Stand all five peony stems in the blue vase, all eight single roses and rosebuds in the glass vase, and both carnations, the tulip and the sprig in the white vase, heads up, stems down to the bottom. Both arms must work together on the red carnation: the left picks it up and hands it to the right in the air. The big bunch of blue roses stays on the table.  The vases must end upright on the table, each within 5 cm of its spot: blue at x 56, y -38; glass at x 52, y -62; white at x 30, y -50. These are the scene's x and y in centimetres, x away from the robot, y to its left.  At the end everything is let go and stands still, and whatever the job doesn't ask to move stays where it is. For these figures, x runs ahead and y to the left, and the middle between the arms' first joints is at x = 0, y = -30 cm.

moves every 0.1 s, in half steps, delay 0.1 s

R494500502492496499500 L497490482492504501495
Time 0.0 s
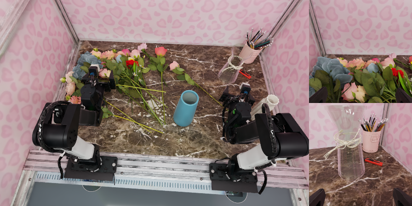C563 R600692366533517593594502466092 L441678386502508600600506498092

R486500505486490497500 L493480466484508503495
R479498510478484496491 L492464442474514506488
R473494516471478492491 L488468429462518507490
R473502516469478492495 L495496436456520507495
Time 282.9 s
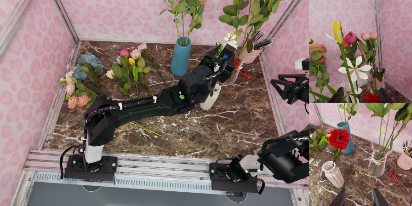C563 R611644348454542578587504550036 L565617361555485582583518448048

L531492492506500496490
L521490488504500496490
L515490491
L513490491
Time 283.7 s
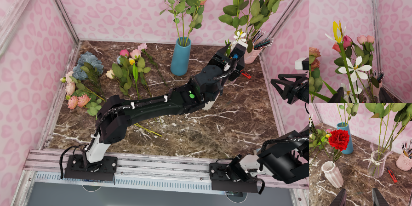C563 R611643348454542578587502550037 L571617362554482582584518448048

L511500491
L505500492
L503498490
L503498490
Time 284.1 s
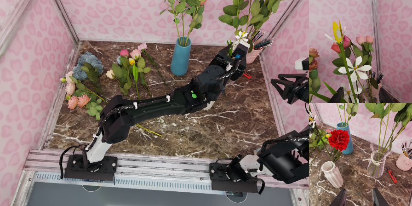C563 R611643348454542578587502550037 L572617362554482582584518448048

L503500490
L503500490
L503500490
L502500494
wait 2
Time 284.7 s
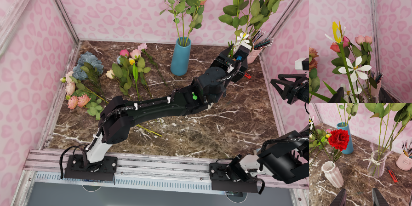C563 R611643348454542578587503550037 L573617361554482582584518448048

hold
L500492502492500501490
L500486502482500503490
L500510500482500503490
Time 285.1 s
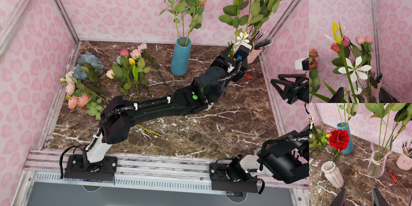C563 R611643348454542578587503550037 L573616361554483582584518449048

L500546498484500505490
L504588498489500509490
L502602496493502509490
L498592494498502502490
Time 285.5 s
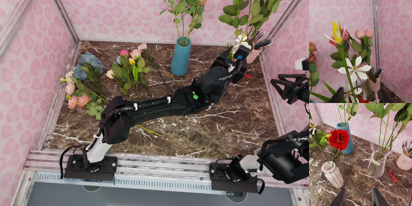C563 R611643348454542578587503550037 L574623361554490584584518448048

L495578492502502498490
L495542492504502494490
L497544492506502494490
L500560494506502496490
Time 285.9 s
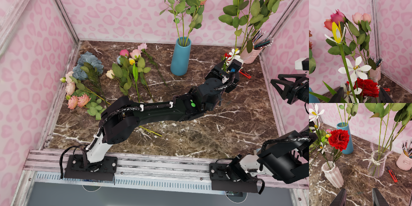C563 R611643348454542578587503550037 L573635361554491584583519448048

L502568494
L504584494504502502490
L502580494
L499568492504502500490
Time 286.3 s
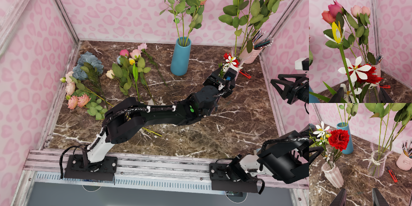C563 R611643348454542578587503550037 L573646361554490583583520448048

L499560492
L499548492504502500490
L497542492
L498538494
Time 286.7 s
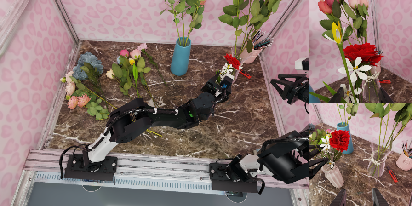C563 R611643348454542578587503550037 L573655360554489583583521449048

L498536494
L498530494502502502490
L498530494
L500534494
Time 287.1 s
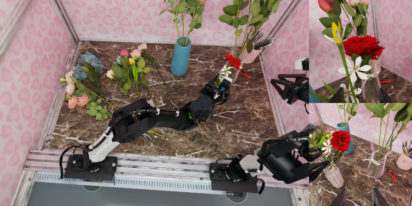C563 R611643348454542578587503550037 L573658360554487583583521449047

L500538494
L500540494
L500536494500502506490
L500530496
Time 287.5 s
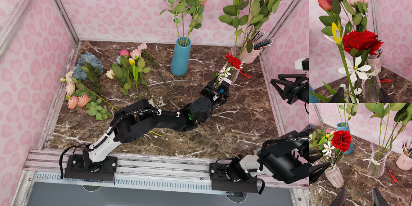C563 R611643348454542578587503550037 L573660360554486583584521449047

L500524496
L498522496
L498522496
L498522496
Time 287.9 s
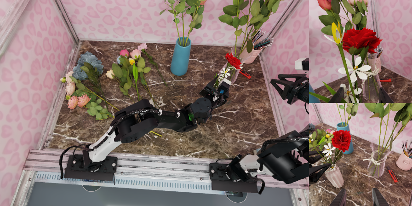C563 R611643348454542578587503550037 L573661360554486583583522450047

L500518496
L502510496
L502506498
L502504498
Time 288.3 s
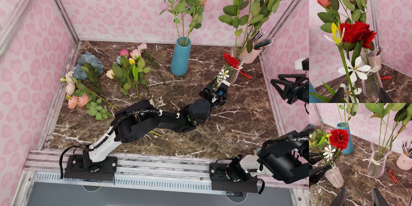C563 R611643348454542578587503550037 L573663360554488583583523449047

L502504498
hold
hold
hold
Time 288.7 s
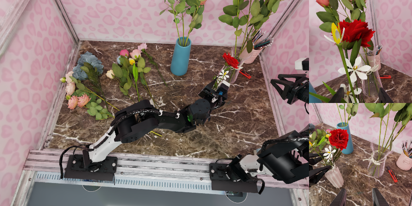C563 R611643348454542578587503550037 L573663360555488583583524449047

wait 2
L500498500500500500534
L500498500500500500534
L500500500500500500528
hold
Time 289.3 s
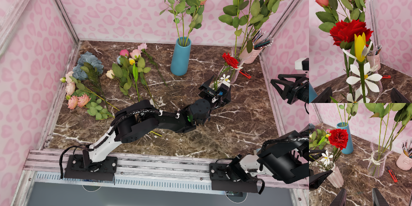C563 R611643348454542578587503550037 L573663360555488583582524448079

hold
hold
L491496489
L482494475
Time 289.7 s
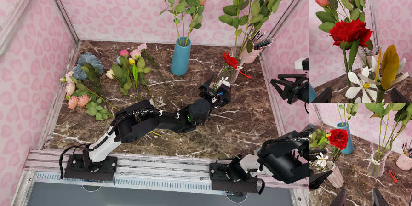C563 R611643348454542578587503549037 L573664359555488582582524448080

L468486454
L457462441
L447432440503496488500
L446410448505494482500
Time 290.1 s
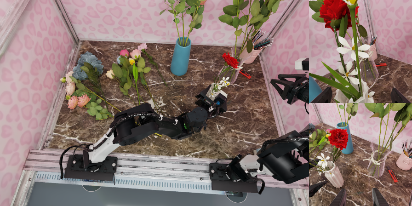C563 R611643348454542578587503549037 L570672351558494581579529446080

L451414462505494482500
L456430473503492486500
L462446479501492488500
L467450483501494490500
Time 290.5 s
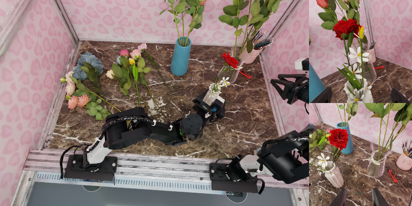C563 R611643348454542578587503549037 L565665343558491581580526446080

L469450484501494490500
L471448488501494490500
L475448494501494490500
L475450494501494490500
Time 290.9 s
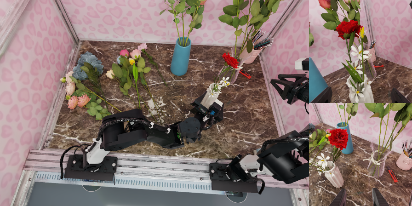C563 R611644348454542578587503549037 L563665341558491581580526446080

L475454492501494490500
L473454490501494490500
L477454492501496490500
L480454498501496490500
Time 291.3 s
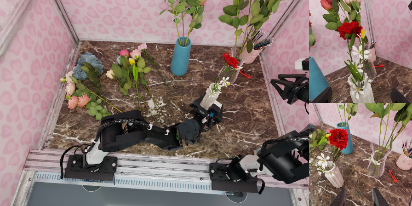C563 R611644348454542578587503549037 L562664339557491581580526446080

L482454501501496490500
L482456503501496490500
L482456503501496492500
L486460503501496492500
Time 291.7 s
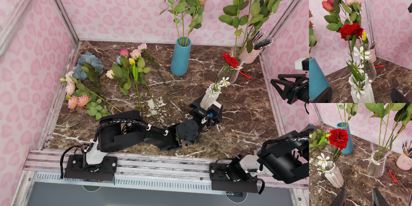C563 R611644348454542578587503549037 L560661338557489582581525447080

L492476503502496496500
L498496502
L502506502
L504506502
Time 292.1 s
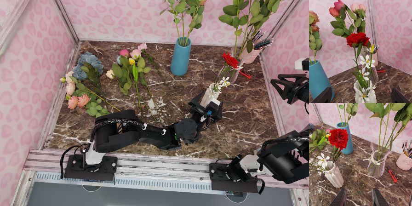C563 R611644348454542578587503549037 L559658339555487583583523449080

L504506500
L504506500
L504504500
L504506500
L504506500
L504504500
L504504500
L504504500
L504504500
L502506500
L502506500
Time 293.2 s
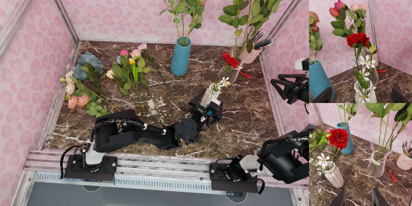C563 R611644348454542578587503549037 L559658339555487583583523449080

hold
hold
hold
hold
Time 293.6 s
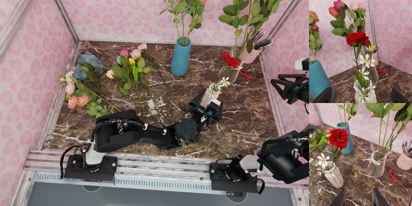C563 R611644348454542578587503549037 L559658339555487583583524449080

R476496502496502498500 L474498500494500500500
R450494504494502496500 L448498502488498503500
R426488506490504495500 L420496502482496505495
R421482510489508493500 L400482504480494502495
R429482514489512493500 L394474506478494500500
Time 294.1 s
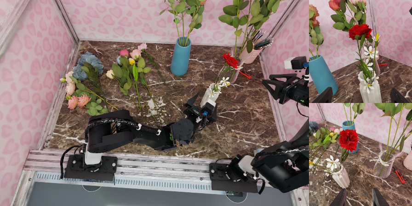C563 R598642347453546575586503552037 L551659338555494583582524448075

R459492517490514497500 L420488506482494499500
R466492521490516497500 L421502510480494504495
R458492523490516495500 L415514513479492508495
R438490523489514493500 L397516514477492512500
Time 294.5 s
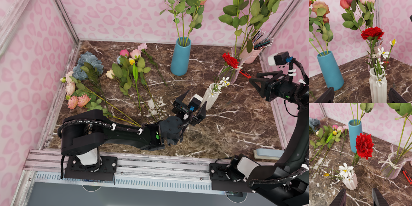C563 R589642348455552573586505550037 L542655337554500584582520447072

R457486517494516494500 L417506513482492505500
R464486521496520494500 L417506511480492506500
R462488527493522492500 L414520509479494510500
R440486531493518492500 L398524508477492512500
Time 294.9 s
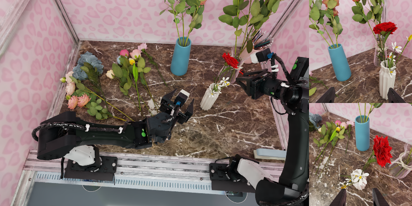C563 R577642348457559568587506550037 L530654338552508585584517448071

R462480527500518494500 L416516507481494508500
R469476537504522494500 L418518504481494510492
R461476543503522492500 L416528505477496512492
R437478545501518492500 L400528504475496514500
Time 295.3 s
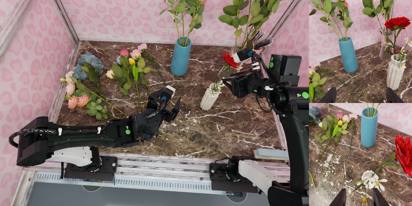C563 R564645348461567563587506548037 L516652339548517586585515449064

R457474543506518496500 L418524502479496510500
R464480547508522497500 L420528500479496512500
R458482549508522497500 L418536500475496514500
R436486553506518498500 L402532502473496514500
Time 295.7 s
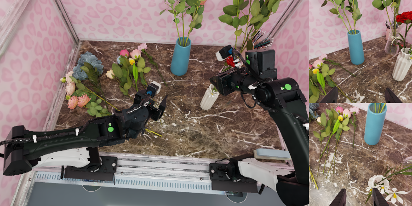C563 R555648351466573560589504545037 L504652340546526585585513450064

R452480550508516499500 L420520498479496510500
R456486554510518501500 L421514494479498508492
R452490554510516501500 L421512494479498508492
R434496559508514501500 L406508497477496508495
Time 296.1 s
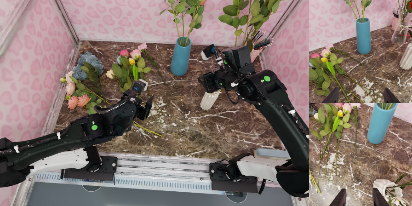C563 R547651354470576557590503543037 L493654341543535583586512451058

R446490552510512503500 L425502494482498503500
R450494556510514503500 L429504489480500506500
R450498556510514503500 L427510488479502508500
R435506563508512503500 L411506491477498508500
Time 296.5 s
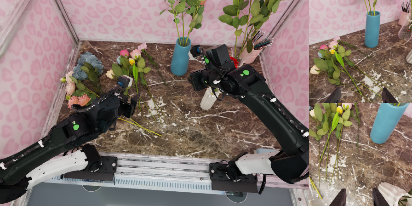C563 R538657358474580555591502541037 L480652342539542582588509453056

R446502554510510505500 L433506487480502506500
R448506556510510505494 L438508481480506506492
R446504558510510505494 L434506479478508506492
R435514565508510505500 L421504484477506508500
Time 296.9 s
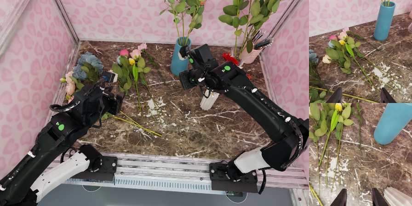C563 R530664363477582552592501539032 L465652343532552579591507459049

R444508557510508505500 L446502480484510503500
R444510555508508505500 L458504473482518503500
R442508557510508505500 L458510475480520504500
R431516564508508505500 L436502481478512504500
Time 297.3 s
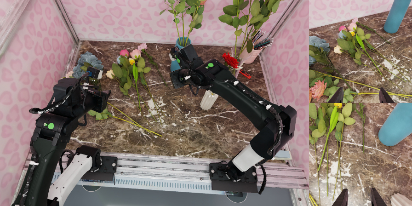C563 R523671368480584550593500537032 L451652343526560576593506463049

R444514553508508503500 L462502479484516501500
R444518553506508504495 L476502476486522501493
R440516555508508503495 L476502474486522501493
R429522562506508504500 L458496479486514501500
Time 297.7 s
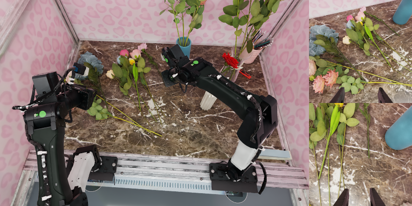C563 R516677372482586547593500536028 L441652343524567570593505463044

R444520549506508502500 L475498482490512499500
R447526546504508502500 L492502481494514498500
R447530546504508500500 L498500480496514498500
R438536555504508500500 L491494483496510498500
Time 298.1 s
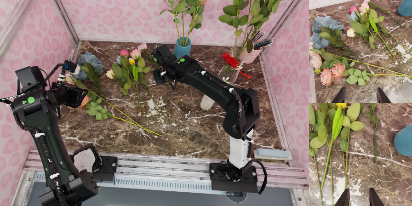C563 R508683377483587546594500535027 L434653343524573564592503461042

R451532544504506500500 L493490487500506498500
R457542537502506500495 L505494488500506496500
R459546539502506500495 L515498487500506494500
R450550548504506500500 L515496487502504494500
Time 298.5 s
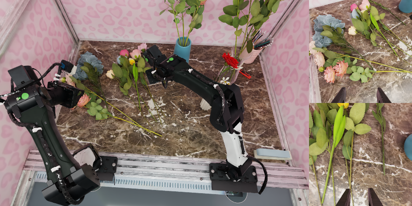C563 R501691382485589544594500534024 L431652343524574562591504460042

R457544539504506500500 L513494489502504494500
R468546531504506500500 L513492489504502494500
R476540528506504502500 L511492491
R476534532508504503500 L508494493
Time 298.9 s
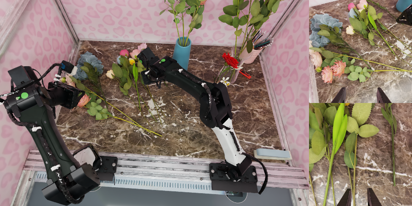C563 R496699386486590542594499533023 L432652342527574562591502458042

R473530536510504503500 L504498496
R475526536510504503500
R477514534512504505500
R478508530512504505500
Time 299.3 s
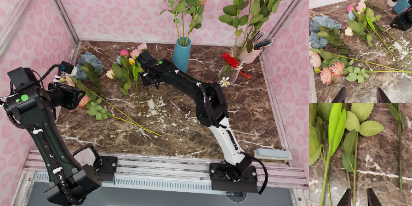C563 R495705387487591540595499533023 L433651341528573563591502458042

R480506530512504505500
R480514530510504503500
R480518530510504503500
R480518530510504503500
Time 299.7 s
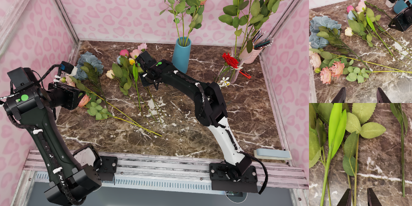C563 R494708388487590541595499533023 L433651341528573563591502458042

R482512527510504503500
R484504527512504505500
R484498525512504505500
R486496525512504505500
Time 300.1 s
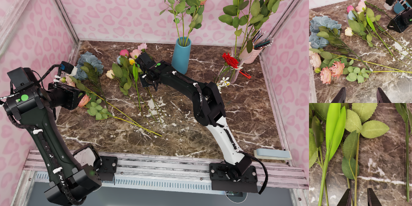C563 R493709389487590541595499533023 L433651341528573563591502458042

R488500523510504503500
R490500521510504503500
R489502517508504501500
R491500513
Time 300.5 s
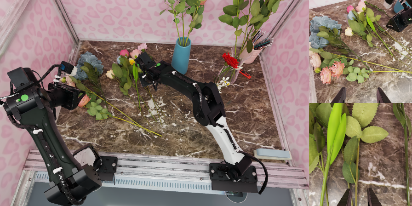C563 R493709391486589544595499532023 L433651341528573563591502458042

R492498507
R496496502
R498494500
hold
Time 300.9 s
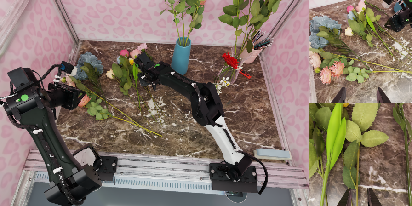C563 R492710392487588546595499530023 L433652341528573563591501458042

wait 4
R496510506
R493522513498498500500
R490538521
R492552521494498496500
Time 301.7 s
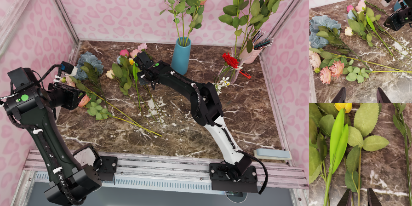C563 R490709394485587547595500530023 L433652341528573563591501458042

R495556518492498497500
R499544510492498497500
R502534506492498497500
R504528506494498496500
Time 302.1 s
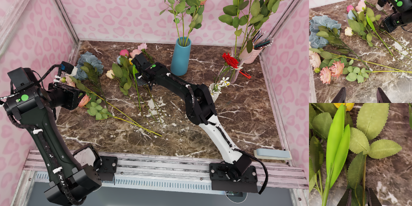C563 R487716397486587546595499530023 L433652341528573563591501458042

R505528508494498498500
R508532505494498496500
R510532503494498496500
R510532505494498496500
